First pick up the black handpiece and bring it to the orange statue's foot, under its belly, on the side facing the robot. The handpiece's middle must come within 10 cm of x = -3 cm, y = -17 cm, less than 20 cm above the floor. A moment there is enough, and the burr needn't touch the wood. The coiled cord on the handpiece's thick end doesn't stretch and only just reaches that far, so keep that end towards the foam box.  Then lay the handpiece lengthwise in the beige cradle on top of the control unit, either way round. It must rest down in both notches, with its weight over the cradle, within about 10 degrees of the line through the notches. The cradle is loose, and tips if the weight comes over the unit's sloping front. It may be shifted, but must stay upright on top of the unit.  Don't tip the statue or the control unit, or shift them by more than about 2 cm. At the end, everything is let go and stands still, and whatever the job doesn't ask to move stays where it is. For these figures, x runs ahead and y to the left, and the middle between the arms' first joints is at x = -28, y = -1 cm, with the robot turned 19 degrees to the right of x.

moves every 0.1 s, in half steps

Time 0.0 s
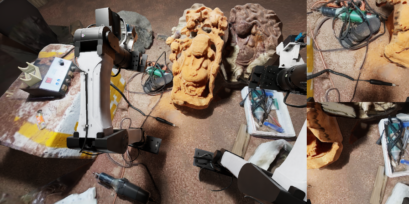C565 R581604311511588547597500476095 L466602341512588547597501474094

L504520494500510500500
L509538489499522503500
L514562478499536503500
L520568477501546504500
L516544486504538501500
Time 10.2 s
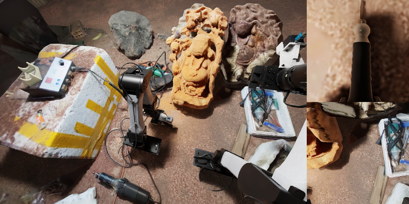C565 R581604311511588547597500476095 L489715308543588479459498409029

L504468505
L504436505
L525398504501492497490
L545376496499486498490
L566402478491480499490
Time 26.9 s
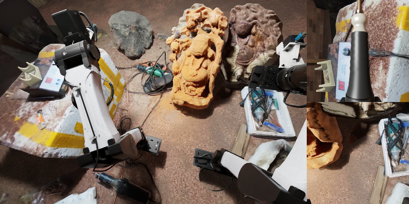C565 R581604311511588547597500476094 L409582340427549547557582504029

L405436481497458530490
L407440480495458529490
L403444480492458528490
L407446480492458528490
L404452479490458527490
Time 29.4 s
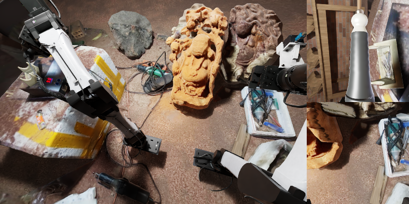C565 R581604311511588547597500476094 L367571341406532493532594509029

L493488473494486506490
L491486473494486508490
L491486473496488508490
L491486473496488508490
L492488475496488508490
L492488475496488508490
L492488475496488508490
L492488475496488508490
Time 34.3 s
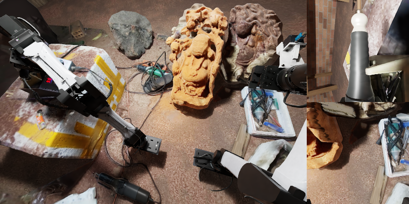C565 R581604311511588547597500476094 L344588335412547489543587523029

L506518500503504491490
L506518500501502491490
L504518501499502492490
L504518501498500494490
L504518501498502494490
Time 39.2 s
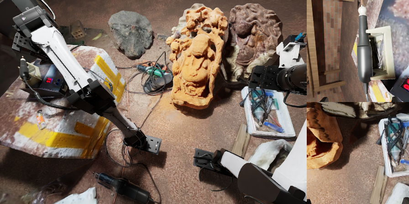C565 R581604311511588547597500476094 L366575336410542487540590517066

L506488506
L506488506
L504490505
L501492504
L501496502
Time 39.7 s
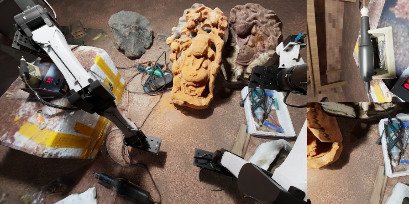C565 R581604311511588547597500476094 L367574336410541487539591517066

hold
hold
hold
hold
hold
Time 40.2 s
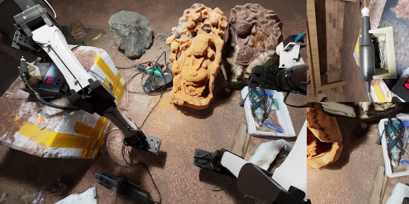C565 R581604311511588547597500476094 L367573336410541487538591517066

hold
hold
hold
hold
hold
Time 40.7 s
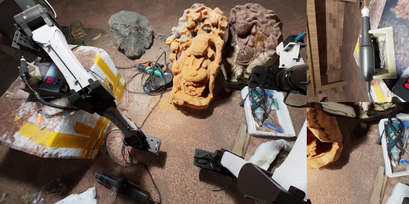C565 R581604311511588547597500476094 L367573336410541487538591517066

hold
hold
hold
hold
hold
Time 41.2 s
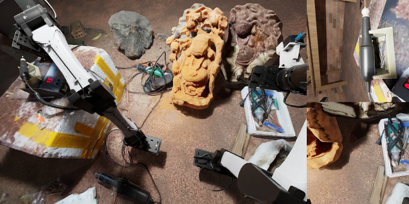C565 R581604311511588547597500476094 L367573336410541487538591517066

done
